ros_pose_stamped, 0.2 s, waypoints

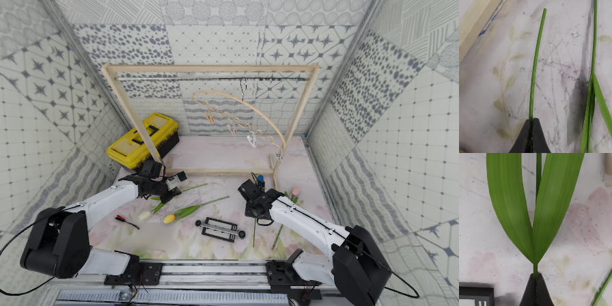R 217 -179 66, 27 -5 -96, -19 -98 0, 1. L 306 181 64, 26 -45 -86, -87 -48 -1, 4. Camera -40 -58 794, 63 0 -78, 0 -100 0
right_pose: {position: {x: 0.2173, y: -0.1788, z: 0.0663}, orientation: {x: 0.986, y: -0.092, z: 0.137, w: 0.012}}
right_gripper: {position: 0.0013}
left_pose: {position: {x: 0.3062, y: 0.1806, z: 0.0636}, orientation: {x: 0.829, y: -0.490, z: 0.233, w: 0.133}}
left_gripper: {position: 0.0044}

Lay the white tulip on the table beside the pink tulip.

right_pose: {position: {x: 0.2177, y: -0.1787, z: 0.0660}, orientation: {x: 0.986, y: -0.091, z: 0.138, w: 0.011}}
right_gripper: {position: 0.0000}
left_pose: {position: {x: 0.3045, y: 0.1783, z: 0.0636}, orientation: {x: 0.828, y: -0.490, z: 0.234, w: 0.141}}
left_gripper: {position: 0.0000}
